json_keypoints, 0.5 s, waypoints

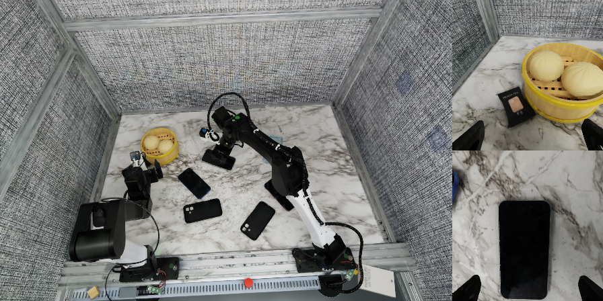R 440 40 69, 15 30 -94, 91 -42 1, 94. L 378 353 99, 91 21 -36, 21 -98 -4, 94. Camera -117 21 921, 55 -1 -83, -5 -100 -3
{"right": {"points": [422.6, 3.6, 182.6, 388.4, 63.8, 69.0, 492.2, 15.7, 70.0]}, "left": {"points": [269.1, 328.4, 142.3, 390.3, 297.5, 97.0, 366.4, 409.3, 101.5]}}

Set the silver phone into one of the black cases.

{"right": {"points": [421.6, 12.4, 146.4, 386.4, 72.0, 32.9, 489.5, 22.3, 32.6]}, "left": {"points": [269.2, 328.4, 142.4, 390.3, 297.5, 97.2, 366.5, 409.3, 101.6]}}
